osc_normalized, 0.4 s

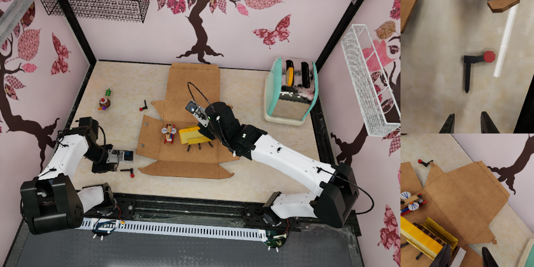R 286 -37 233, 76 40 -52, 65 -54 53, 32. L 142 302 53, 2 -22 -98, -99 -12 0, 27. Camera -184 -35 915, 50 1 -87, 6 -100 2

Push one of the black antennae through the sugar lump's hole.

[0.000, 0.000, 0.000, -0.006, -0.001, 0.000, 0.28, 0.003, -0.001, -0.001, 0.007, 0.003, 0.003, 0.42]
